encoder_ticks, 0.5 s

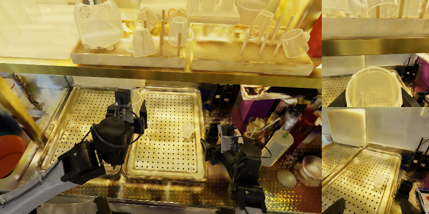R joints -5 28 35 -24 -27 -6, 245 -167 303, 88 39 -26, 39 -92 -4, 78. L joints -61 48 69 -25 -55 -4, 232 104 487, 99 -10 -3, -10 -100 0, 62. Camera -184 -6 940, 67 4 -74, 7 -100 1
1992,2362,2444,1780,1738,1981,78,1356,2592,2835,1767,1423,2007,62

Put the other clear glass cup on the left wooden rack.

2165,2704,2162,2398,1972,2023,83,1309,2820,3287,1600,1400,2062,55
